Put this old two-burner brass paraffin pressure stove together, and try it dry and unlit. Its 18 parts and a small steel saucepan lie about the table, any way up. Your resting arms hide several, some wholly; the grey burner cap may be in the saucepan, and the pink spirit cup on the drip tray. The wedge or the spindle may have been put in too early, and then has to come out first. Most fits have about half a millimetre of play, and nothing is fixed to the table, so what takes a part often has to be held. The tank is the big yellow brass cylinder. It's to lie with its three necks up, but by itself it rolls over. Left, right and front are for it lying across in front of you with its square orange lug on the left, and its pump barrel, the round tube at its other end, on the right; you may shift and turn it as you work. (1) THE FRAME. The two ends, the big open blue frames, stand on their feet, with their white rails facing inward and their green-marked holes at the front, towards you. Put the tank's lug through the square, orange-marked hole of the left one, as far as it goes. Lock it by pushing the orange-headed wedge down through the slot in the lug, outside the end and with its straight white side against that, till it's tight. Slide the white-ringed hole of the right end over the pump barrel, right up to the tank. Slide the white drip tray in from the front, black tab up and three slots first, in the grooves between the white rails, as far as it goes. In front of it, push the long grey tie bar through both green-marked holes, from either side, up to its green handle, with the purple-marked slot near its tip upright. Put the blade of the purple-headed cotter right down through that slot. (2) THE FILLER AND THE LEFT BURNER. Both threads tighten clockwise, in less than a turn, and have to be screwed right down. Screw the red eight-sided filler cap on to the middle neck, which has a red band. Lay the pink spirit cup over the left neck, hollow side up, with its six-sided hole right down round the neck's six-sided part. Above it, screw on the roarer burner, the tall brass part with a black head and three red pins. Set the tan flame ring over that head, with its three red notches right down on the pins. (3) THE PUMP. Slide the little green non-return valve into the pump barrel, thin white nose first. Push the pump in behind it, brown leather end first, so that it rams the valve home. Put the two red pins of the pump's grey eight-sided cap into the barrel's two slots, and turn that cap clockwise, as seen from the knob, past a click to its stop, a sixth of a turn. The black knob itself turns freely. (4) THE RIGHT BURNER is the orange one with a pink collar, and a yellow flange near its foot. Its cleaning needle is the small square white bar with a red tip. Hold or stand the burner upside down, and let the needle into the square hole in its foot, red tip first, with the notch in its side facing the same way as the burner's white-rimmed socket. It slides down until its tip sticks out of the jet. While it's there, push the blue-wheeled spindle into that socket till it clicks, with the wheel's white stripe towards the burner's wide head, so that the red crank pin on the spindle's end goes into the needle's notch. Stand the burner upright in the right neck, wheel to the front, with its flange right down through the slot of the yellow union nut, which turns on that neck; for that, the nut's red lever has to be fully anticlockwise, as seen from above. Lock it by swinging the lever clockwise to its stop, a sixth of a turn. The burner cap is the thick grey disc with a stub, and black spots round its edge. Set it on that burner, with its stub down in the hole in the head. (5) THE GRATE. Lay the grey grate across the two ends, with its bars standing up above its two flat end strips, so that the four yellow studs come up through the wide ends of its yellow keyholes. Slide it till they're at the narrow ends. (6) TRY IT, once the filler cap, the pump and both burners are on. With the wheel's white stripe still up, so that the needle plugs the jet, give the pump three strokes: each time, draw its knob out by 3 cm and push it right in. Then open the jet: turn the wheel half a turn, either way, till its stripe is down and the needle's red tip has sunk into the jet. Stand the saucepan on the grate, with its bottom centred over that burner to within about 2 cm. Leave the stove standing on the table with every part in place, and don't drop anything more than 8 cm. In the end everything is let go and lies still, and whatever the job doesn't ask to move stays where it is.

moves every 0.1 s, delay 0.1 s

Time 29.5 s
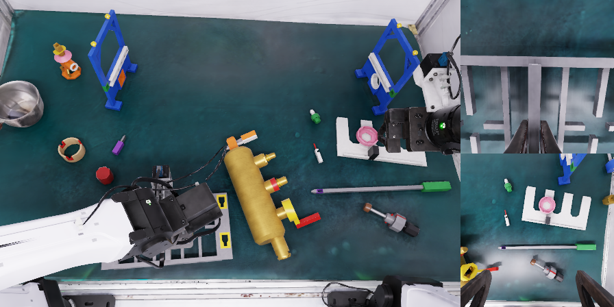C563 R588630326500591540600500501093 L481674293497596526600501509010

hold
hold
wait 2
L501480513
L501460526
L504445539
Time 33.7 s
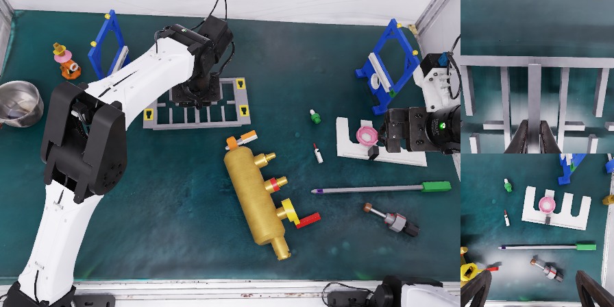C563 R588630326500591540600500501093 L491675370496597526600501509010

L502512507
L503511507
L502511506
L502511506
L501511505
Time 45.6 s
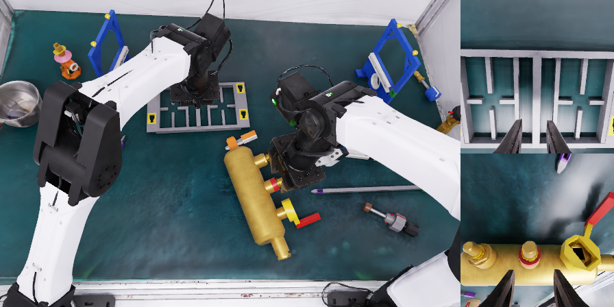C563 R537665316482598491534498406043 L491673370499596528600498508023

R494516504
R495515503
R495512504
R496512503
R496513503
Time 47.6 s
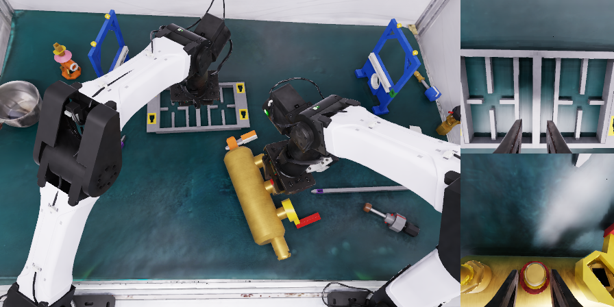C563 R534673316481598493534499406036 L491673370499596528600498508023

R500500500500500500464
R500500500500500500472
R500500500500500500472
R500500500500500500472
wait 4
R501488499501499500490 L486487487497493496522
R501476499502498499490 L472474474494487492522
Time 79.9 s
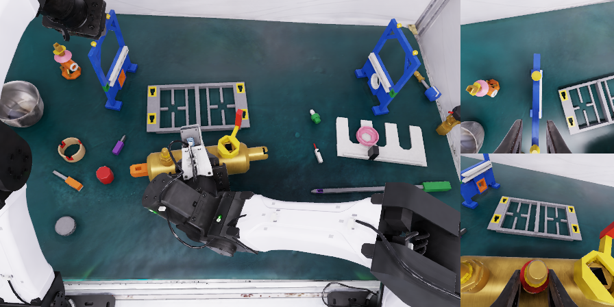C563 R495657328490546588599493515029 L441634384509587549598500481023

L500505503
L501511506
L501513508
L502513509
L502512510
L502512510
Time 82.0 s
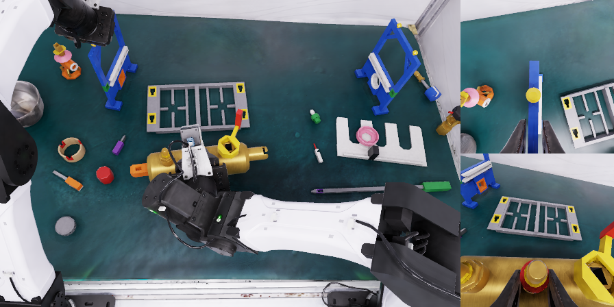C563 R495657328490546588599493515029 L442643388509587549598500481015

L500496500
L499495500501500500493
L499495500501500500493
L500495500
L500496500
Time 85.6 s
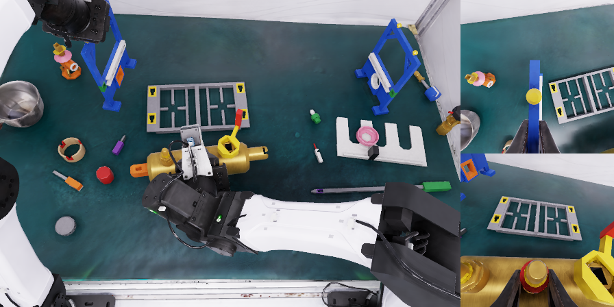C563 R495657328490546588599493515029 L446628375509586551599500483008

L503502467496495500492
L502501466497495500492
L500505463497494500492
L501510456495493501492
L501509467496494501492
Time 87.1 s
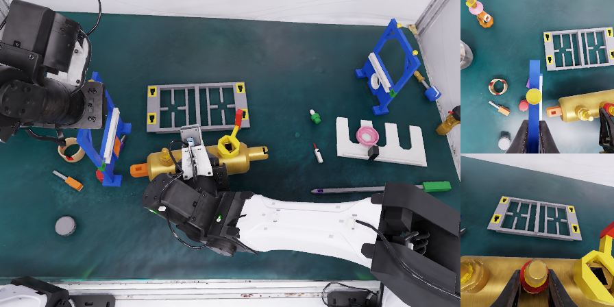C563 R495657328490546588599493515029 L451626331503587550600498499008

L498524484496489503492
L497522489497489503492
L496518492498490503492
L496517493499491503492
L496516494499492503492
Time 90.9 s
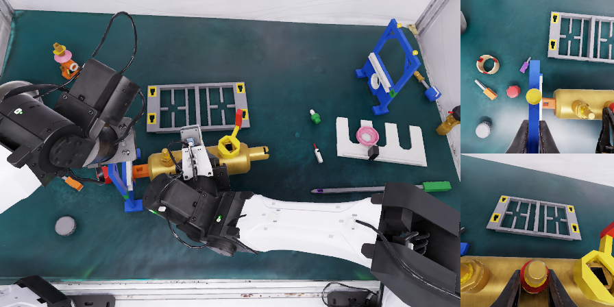C563 R495657328490546588599493515029 L458638322493587548599499516008

L502496501
L501497501
L501498500
hold
hold
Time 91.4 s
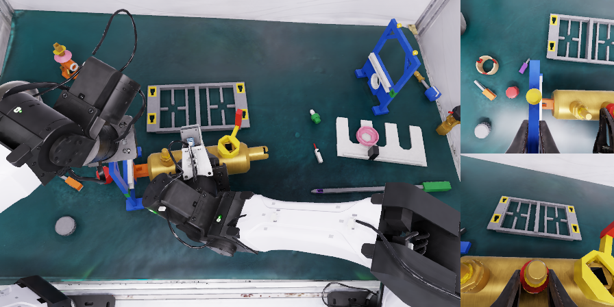C563 R495657328490546588599493515029 L459637323494587549599498516008

R497500500 L504499501500501497492
R494500499500498501490 L507499501500502495492
R491500499500497502490 L511499502500503494492
R489500499500496503490 L515499502501503492492
R489500499500497503490 L516499502501502493492
R490501498499497503490 L516499501501501495492
R491502498499497503490 L514499501500501496492
R491502498499498503490 L512499501500499497492
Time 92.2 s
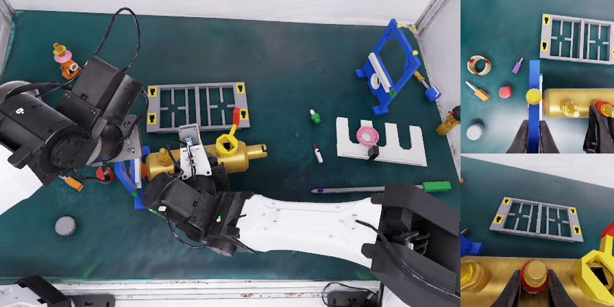C563 R494656328489545588598493516029 L462637323498587550599494514008

R493502498 L510500500
R493503498 L509500499499498499492
R496503499499499501490 L507500499499497501492
R499502499500500500490 L506500499498497502492
R499502499 L505500499
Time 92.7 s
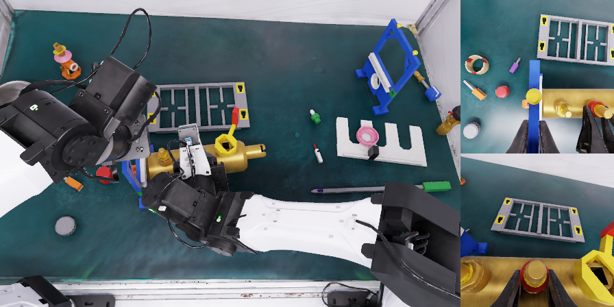C563 R494656328488545588598494517029 L465636323496587549599496516008

R499503499 L503500499
R499503499 L502501498
R500503499 L503501498
R500503499 L503501498
R500503499 L503501498
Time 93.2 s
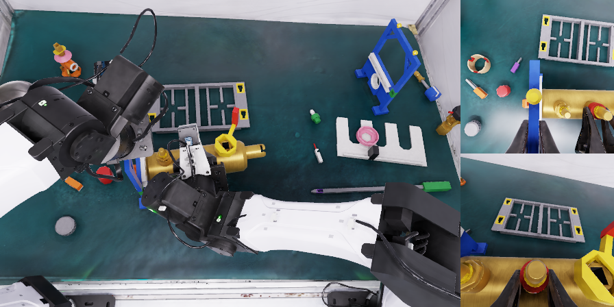C563 R494656328488545588598494517029 L465636323493587549598498518008

R500503499 L503501498
R500503499 L503501499
R500503500 L503501499
R501502500 L503500499
L503500500
L503500500
L502500500
L502500500
R501507500 L502505500
R501511500 L502510500
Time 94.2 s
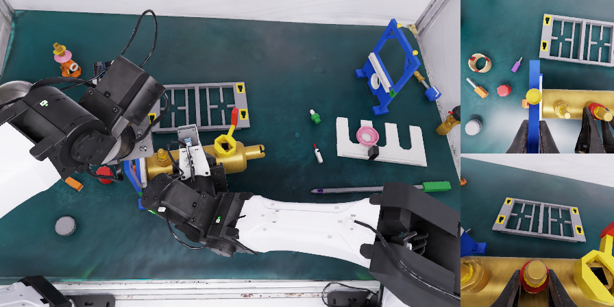C563 R494656328488545588598495517029 L465637323493587549598498518008

R501514500 L502513500
R501515500 L503515500
R501514501 L503513500
R501513501 L503512500
R502511501 L503511500
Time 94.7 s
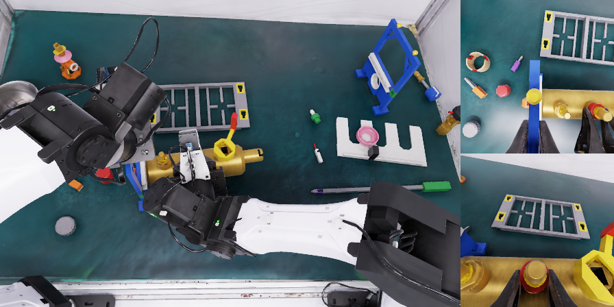C563 R493660328487545588599496516029 L465640323492587548598499518008

R502510501 L503510500
R502509501 L503509500
R502507501 L503507500
R502506501 L503506500
R503504501 L503504500
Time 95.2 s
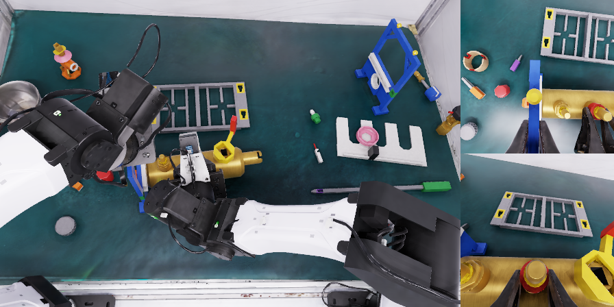C563 R493663328487545588599496516029 L465642323492587548598499518008

R502504500 L503504500
R502503501 L503504499
R502503501 L503504499
R502502500 L503502500
R502502500 L503502500
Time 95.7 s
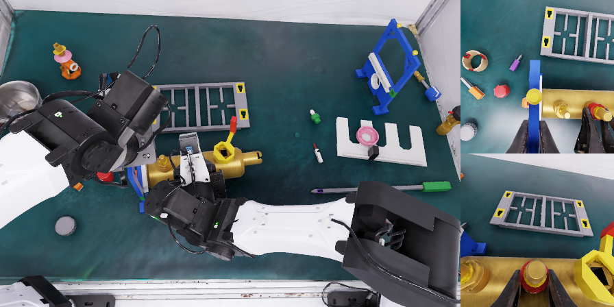C563 R493663328487545588599496516029 L465643323492587548598499518008

R502502501 L503502500
R502502500 L503502500
R502502500 L502502500
R502502500 L502502500
R502502500 L502502500
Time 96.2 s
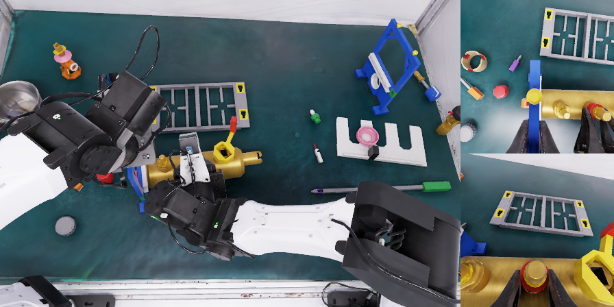C563 R493663328487545588599496516029 L465643323493587549598498518008

R502502500 L502502500
R502502500 L502502499
R502502500 L502501499
R502502500 L502501499
R501501500 L501501500
R500500500500500500490 L500500501500500500492
R500500500500500500525 L500500501500500500525
R500500500500500500525 L500500501500500500525
R500500500500500500522 L496500500500500502519
R500505498 L484501498499498509500
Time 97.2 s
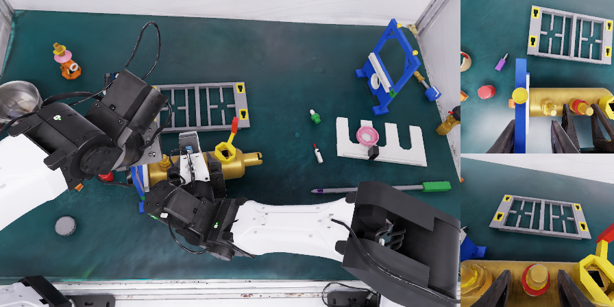C563 R493662328488543590599496515052 L470643324502587549598489516032

R500506497497499500500 L481502497499497511500
R500506497497499500500 L481501497499497511500
R501501494497499499500 L482495495500497510500
R501496490497499499500 L486488494501498508500
R502481482497499500500 L491473488502498506500
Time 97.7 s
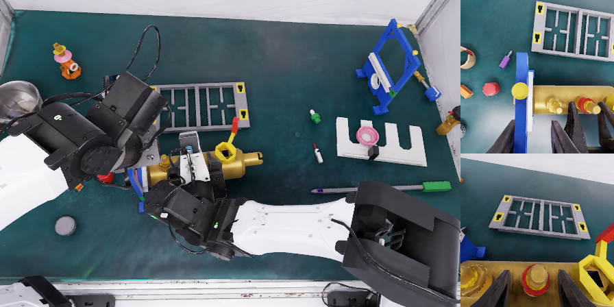C563 R494662328489543590599495515052 L468644322498588547598493517032

R501465475 L495459484503498504500
R500463480499499503500 L494464487504498503500
R500470489500500503500 L490476492503497503500
R504486497 L487490496502496504500
R505496499 L490493499502497503500
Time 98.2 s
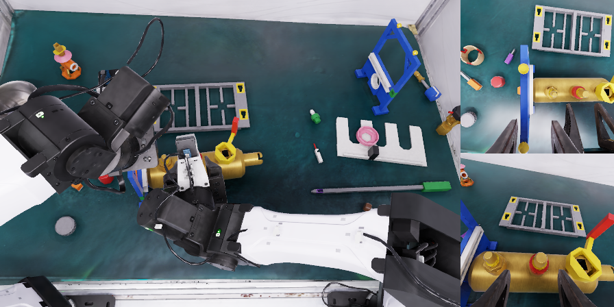C563 R493655322486545588598496518052 L468635318497588547599495515032

R503495499 L492492501503497503500
R502494499 L493491502503497502500
R501493500 L494492502503498502500
R500492500 L496494502503499501500
R499492500 L497497501
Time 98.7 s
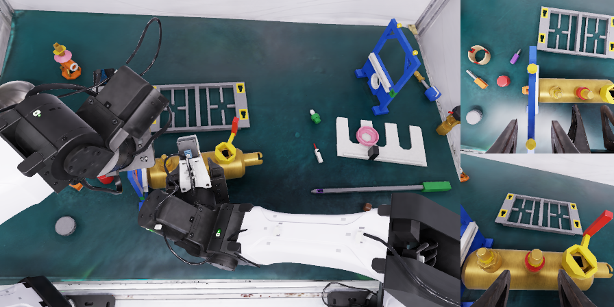C563 R494656322488546588598494517052 L466634318494588548598497517032

R499493500 L499498500
R499496500
hold
hold
hold
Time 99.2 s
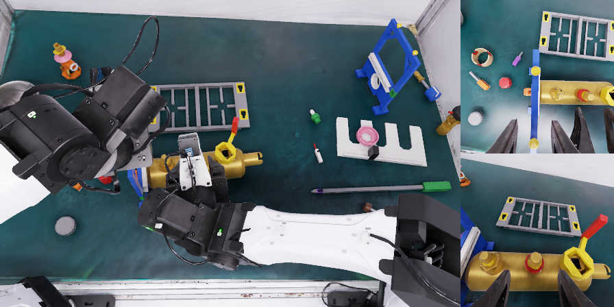C563 R494654322488545588599495516052 L466633318494587549598497518032

R512493500 L494497504498495499500
R525486500499501499500 L487493508497490499500
R537481500498501497500 L483489511496487498500
R544486504495501494500 L480498512494485498495
R549496509493502491500 L479509509492485499495
R549505510491501488500 L480516507491485498500
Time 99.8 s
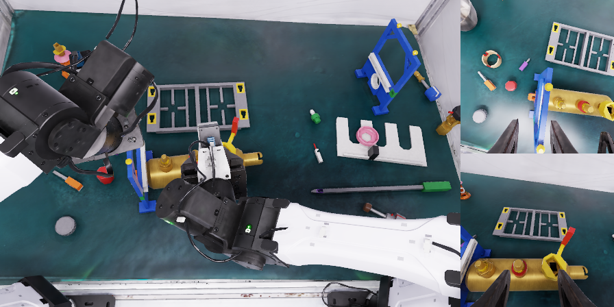C563 R503643323488544589599499514052 L460629322489587548595496531029

R548511509489500487500 L480522506492485497500
R547512508488499487500 L481526506493484496500
R547512507487499488500 L481531506493484496500
R547513506487499488500 L481539505493485496500
R546514504486498488500 L481543504493485495500
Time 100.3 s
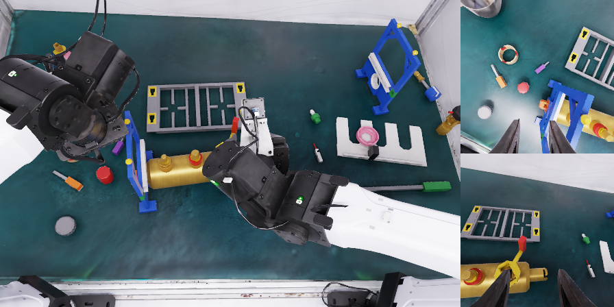C563 R522638329497551586599493508052 L451636324480590538587498550028

R546516503485498488500 L481544503494485495500
R546516501483498489500 L482544502495485495500
R546517499483498490500 L482544501496485494500
R545516497482498491500 L481544499496485494500
R543513495482498493500 L481543496497484494500
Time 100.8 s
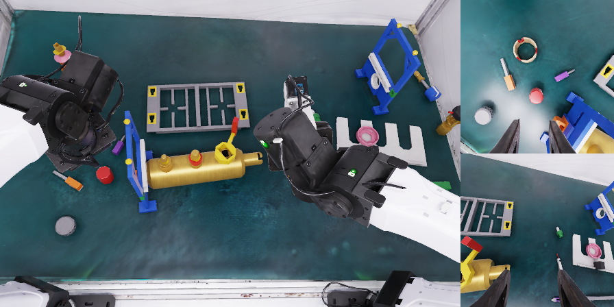C563 R541637333506561579599486504052 L441651324475593528575500566028

R543512493482497495500 L481543494496484494500
R541508492482497496500 L481543492496484494500
R539505490482497498500 L481540491496484494500
R537503488482497500500 L482537489496484495500
R537504486481497501500 L483535488497485495500
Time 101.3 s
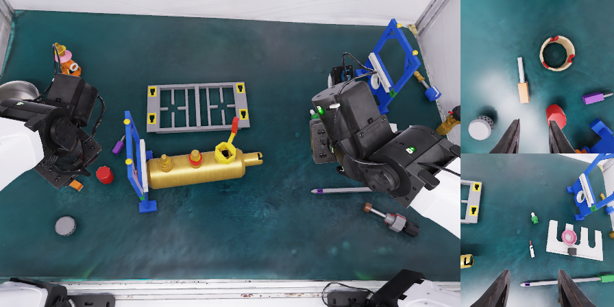C563 R560637333512573567598482501052 L431665320473595519559501581028

R537503484481497503500 L490526491497489495500
R535501482482496505500 L496518495498494496500
R530500481483495506500 L501510498498497496500
R517502484486494506500 L502509497498498496500
R511501487488494507500 L502510495497499497500
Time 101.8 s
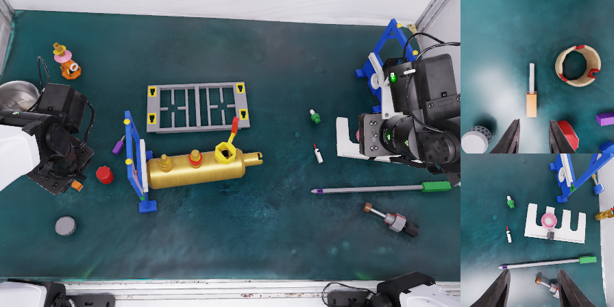C563 R579633329513583554599486498052 L428670319473595517551499586028

R508502490489494508500 L502510494497499497500
R509500492490495508500 L501508494497499498500
R507501494491496507500 L501505496498499498500
R503504495491495507500 L501502498
R501506496492496506500
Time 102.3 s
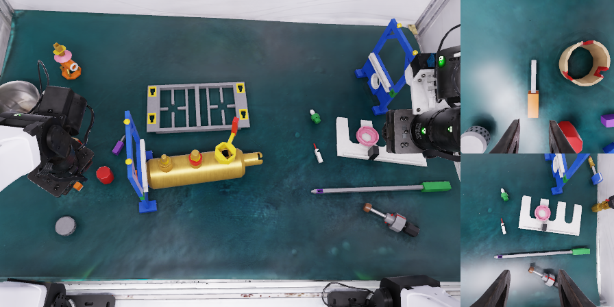C563 R585630327509587548600491498052 L428672318476596515550499587028

R501506496493496506500
R500505497494496506500
R501504498494497506500
R501504499494497506500
R498506499495496505500
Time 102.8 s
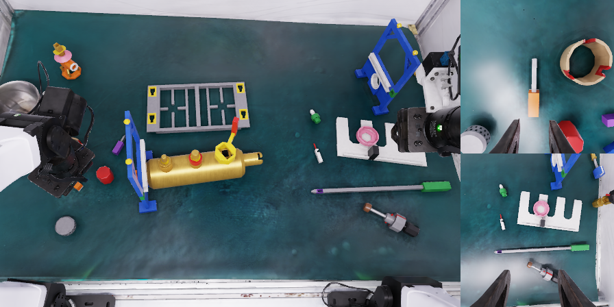C563 R589628326506589545600495498052 L428672318476596514549499587028

R496507499495496505500
R494507499496496504500
R494507500496497504500
R495507501497497504500
R495507501497497504500
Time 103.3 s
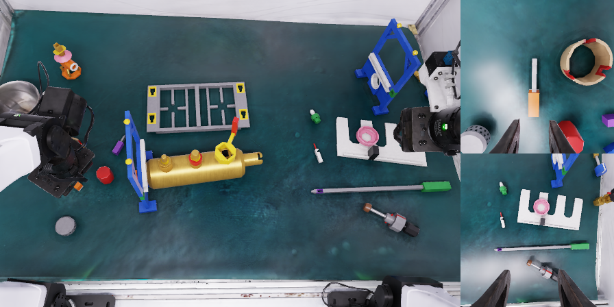C563 R589628325504590543600496499052 L428672318476596514549499587028

R496506501497498503500
R497504500498499502500
R498502500
hold
hold
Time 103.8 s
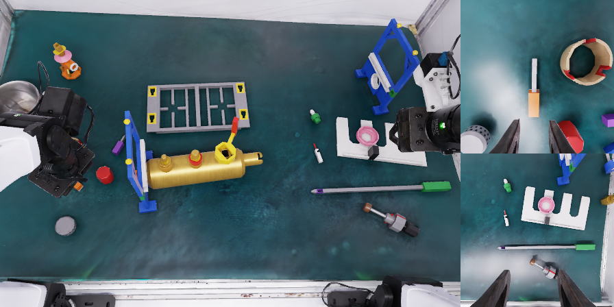C563 R588630326500591541600499501052 L428672318476596514549499587028

hold
hold
L497508501
L495515502499500500500
L494517503
L495516505
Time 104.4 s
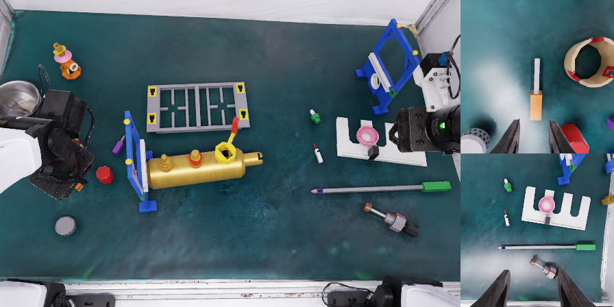C563 R588630326500591541600499501052 L428675317476596513549500587028

L496513506
L497511507501502499500
L497510506
L497509506
L498510505
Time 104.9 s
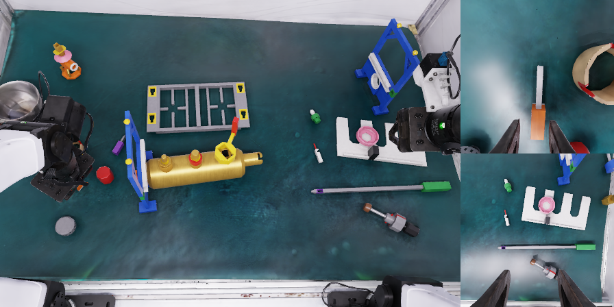C563 R588630326500591541600499501052 L426679318476596512548501588028

L499509504
L499507504
L500506504
L500504504
L500504503
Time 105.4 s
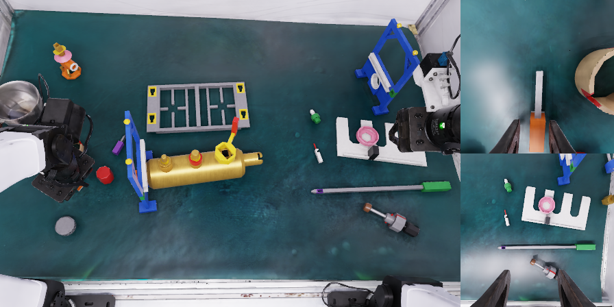C563 R588630326500591541600499501052 L425682318476596513548501588028

L500503502
L500502502
L501502501
L501502501499502499493
L501502501500502499493
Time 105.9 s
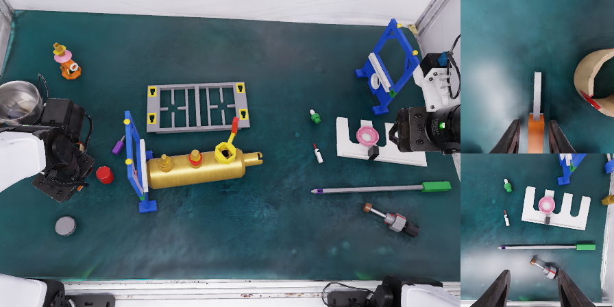C563 R588630326500591541600499501052 L425682319476596513549500587026

hold
hold
hold
hold
L500501500500499499489
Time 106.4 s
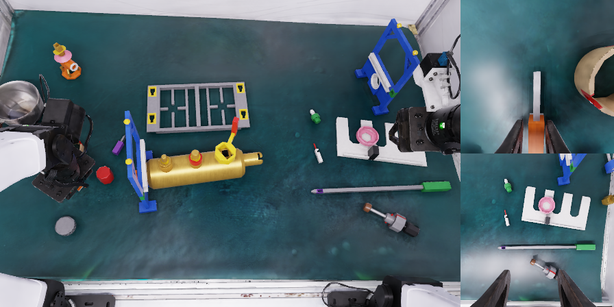C563 R588630326500591541600499501052 L425682319476596513550501586021

L500501500500499499489
L501501502501499499494
L502501502
L502501502
L502501502
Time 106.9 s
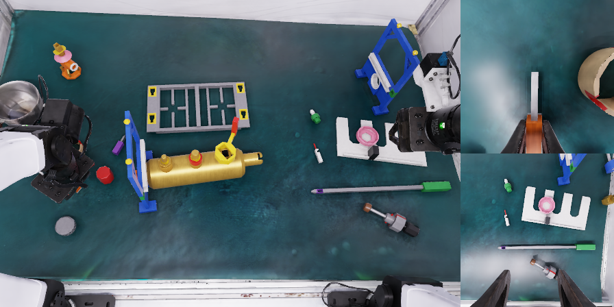C563 R588630326500591541600499501052 L425682318476596512550502587014

L502501502501500499486
L502501502
L501500502
L501501502
L501500502
L501501502
L501500502
L501500502
L501500502
L501501502
L501500502
L501500502
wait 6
L499489501500499500490
L497477501
L481468501500493500490
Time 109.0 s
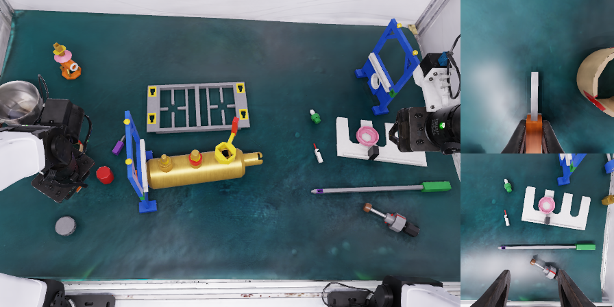C563 R588630326500591541600499501052 L425682319477597512550501587014

L465461499500487501490
L453471492500483502490
L455483486498485502490
L462493483497488502490
L476493488497493502490
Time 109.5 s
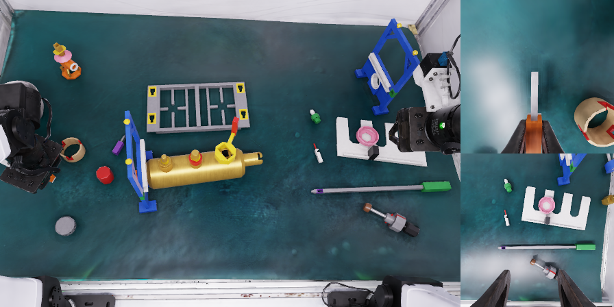C563 R588630326500591541600499501052 L411675320476597511531497595014

L481497489497495502490
L483500490497496502490
L481502489497495502490
L483503489497496502490
L487502490497497502490
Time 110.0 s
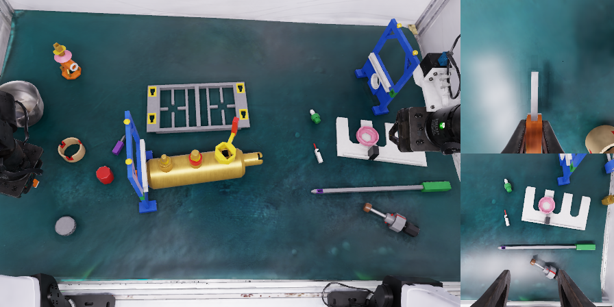C563 R588630326500591541600499501052 L404676317476597508522498598014

L489501491497498502490
L490501491497498502490
L490502490497498501490
L490502490497498501490
L492501491497499501490
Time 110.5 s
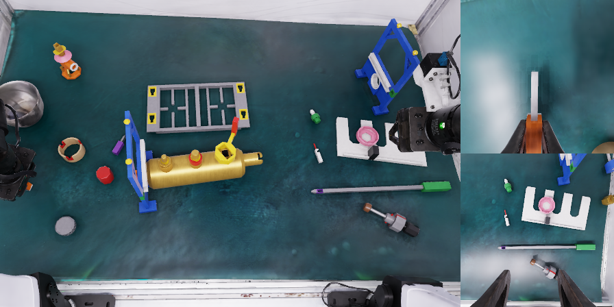C563 R588630326500591541600499501052 L400678315476597507517498599014

L495499492497500502490
L497498493497501502490
L498497493497501502490
L498497493497501502490
L498497493496500502490
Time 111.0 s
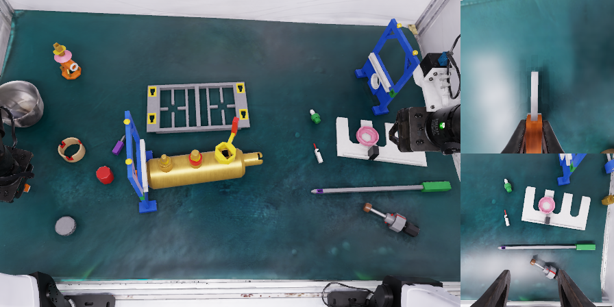C563 R588630326500591541600499501052 L399679315476597507516497599014

L498497494497500502490
L497496495497500502490
L497496496
L497496498
L497496500
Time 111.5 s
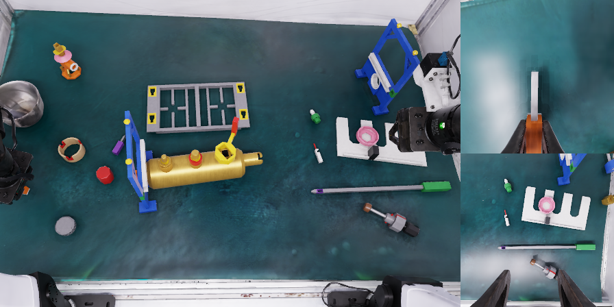C563 R588630326500591541600499501052 L399679313475597504516500599014

L498496502
L498497503
L499497503
L499498503
L500499502
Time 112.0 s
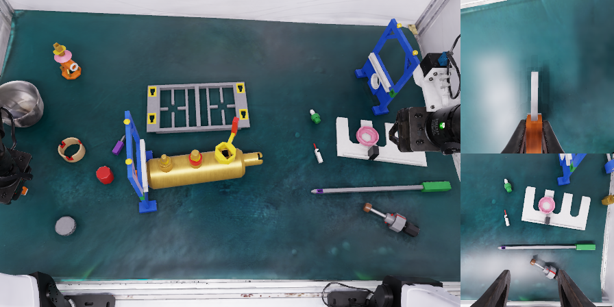C563 R588630326500591541600499501052 L398678313474597503516501599014

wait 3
L501504500
L501507500
L501510500501500499490
L502513499
L503513498
L503514497
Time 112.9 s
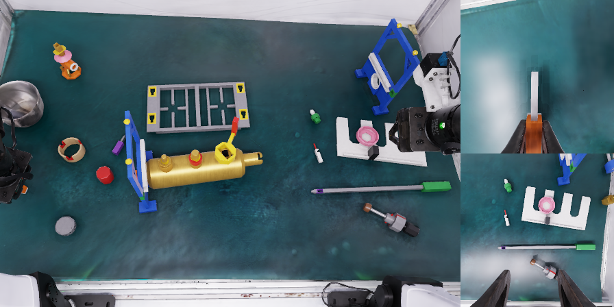C563 R588630326500591541600499501052 L398679314474596505516500599014

L504515497500501498490
L504515496
L504513496498501497490
L503511498
L503510498
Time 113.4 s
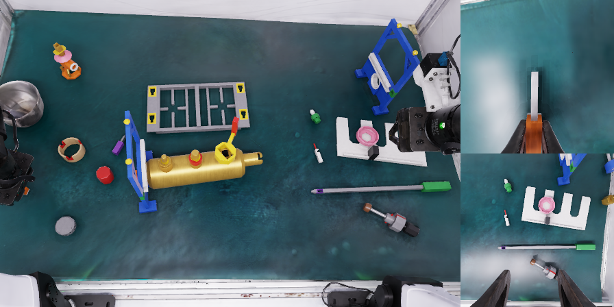C563 R588630326500591541600499501052 L398680314473596506517499599014

L504509498
L504508498
L504508498
L503506498
L502504498
